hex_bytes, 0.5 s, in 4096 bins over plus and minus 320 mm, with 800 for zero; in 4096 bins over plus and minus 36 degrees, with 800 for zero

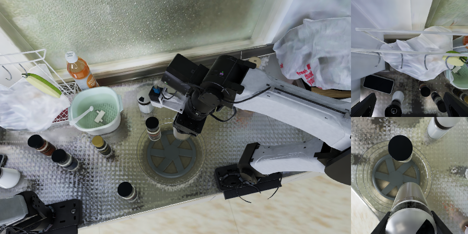R 24 577 264, -25 96 8, 37 2 93, 52. L -488 443 291, -11 89 44, 98 1 21, 95. Camera 742, 0 90 44, 100 0 0

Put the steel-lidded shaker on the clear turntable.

81B5C28A78BF802567E05800800800800800800000
